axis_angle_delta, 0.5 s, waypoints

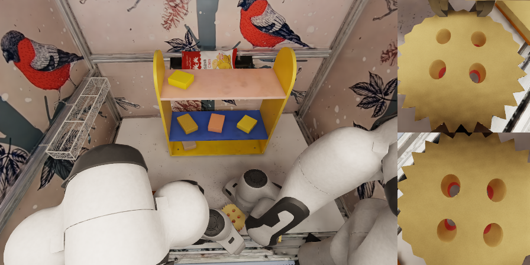R 183 -95 63, -1 1 -100, 75 66 0, 0. L 114 -16 62, 18 -22 -96, -76 -65 1, 0. Camera -88 73 894, 64 0 -77, -1 -100 -1

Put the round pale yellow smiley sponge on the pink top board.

right position: -0.3 0.2 2.3; rotation: -0.44 0.20 0.87 0.1
left position: 0.4 -0.2 2.3; rotation: -0.59 -0.80 0.12 0.5
